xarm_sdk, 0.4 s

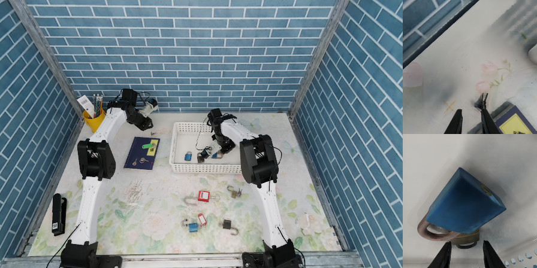R 494 -182 20, 24 -18 -96, 86 50 12, 42. L 608 187 64, 40 -35 -84, -68 -74 -2, 24. Camera -130 -51 868, 64 -2 -77, -1 -100 1
right.set_servo_cartesian([494.3, -182.3, 19.6, 172.9, 15.7, 118.6])
right.set_gripper_position(383)
left.set_servo_cartesian([607.8, 187.0, 63.8, -178.6, -32.3, -43.4])
left.set_gripper_position(216)

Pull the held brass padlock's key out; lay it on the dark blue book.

right.set_gripper_position(388)
left.set_servo_cartesian([597.6, 183.4, 51.1, -180.8, -30.5, -43.7])
left.set_gripper_position(225)
